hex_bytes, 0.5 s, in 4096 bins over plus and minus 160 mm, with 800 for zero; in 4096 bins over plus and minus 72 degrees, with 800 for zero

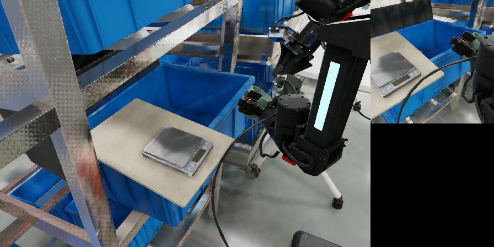R 248 378 679, -56 81 -17, -62 -55 -56, 41. L 188 422 629, -14 11 98, -87 -48 -7, 69. Camera 610, 0 62 78, 100 0 0

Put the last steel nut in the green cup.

7446A564B7B978E6DD7427C39FC6FE71D82B73A48D
